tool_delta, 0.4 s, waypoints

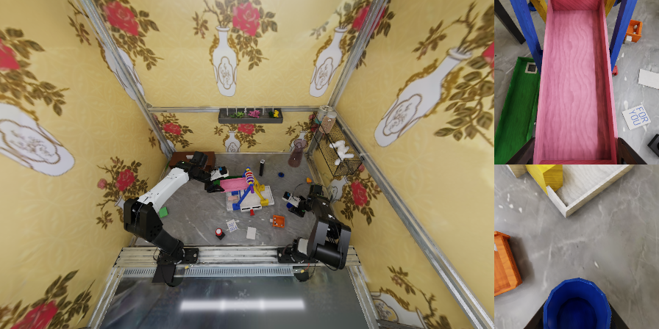R 260 830 375, -37 87 34, 51 -11 85, 45. L -143 683 439, 66 74 9, 13 0 -99, 69. Camera 893, 0 76 65, 100 1 0

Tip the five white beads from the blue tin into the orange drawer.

R517575509473515524455 L517495512502499498459
